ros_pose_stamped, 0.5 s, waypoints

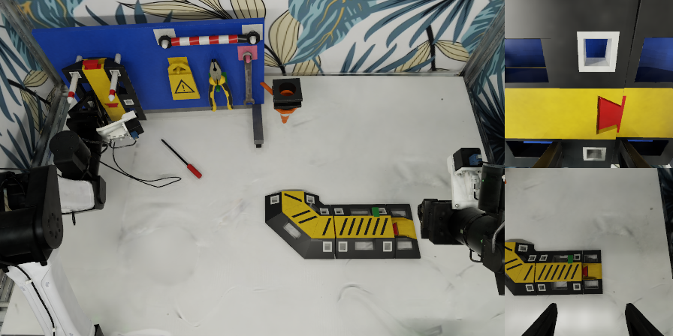R 248 -316 219, 58 -1 -82, -1 -100 0, 64. L 550 385 145, 100 7 1, 1 1 -100, 47. Camera -10 -2 861, 48 2 -88, 1 -100 -2
right_pose: {position: {x: 0.2485, y: -0.3160, z: 0.2190}, orientation: {x: 0.953, y: -0.006, z: 0.303, w: 0.001}}
right_gripper: {position: 0.0636}
left_pose: {position: {x: 0.5497, y: 0.3851, z: 0.1448}, orientation: {x: -0.515, y: 0.480, z: -0.481, w: 0.522}}
left_gripper: {position: 0.0475}

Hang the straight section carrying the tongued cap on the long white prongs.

right_pose: {position: {x: 0.2485, y: -0.3160, z: 0.2190}, orientation: {x: 0.953, y: -0.006, z: 0.304, w: 0.001}}
right_gripper: {position: 0.0633}
left_pose: {position: {x: 0.5681, y: 0.3856, z: 0.1446}, orientation: {x: -0.517, y: 0.478, z: -0.484, w: 0.519}}
left_gripper: {position: 0.0358}
